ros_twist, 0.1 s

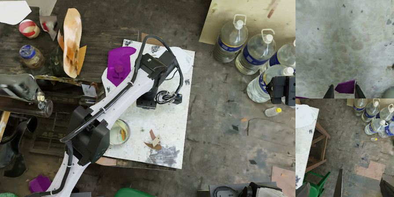R 273 -354 330, 48 -2 -88, -1 -100 1, 92. L 346 3 60, -5 9 -100, -98 17 6, 26. Camera 51 3 915, 34 -1 -94, -5 -100 -1

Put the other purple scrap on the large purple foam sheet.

right_twist: {linear: {x: 0.000, y: 0.000, z: 0.000}, angular: {x: 0.00, y: 0.00, z: 0.00}}
right_gripper: {position: 0.092}
left_twist: {linear: {x: 0.177, y: 0.167, z: 0.017}, angular: {x: -0.04, y: -0.11, z: 0.00}}
left_gripper: {position: 0.022}
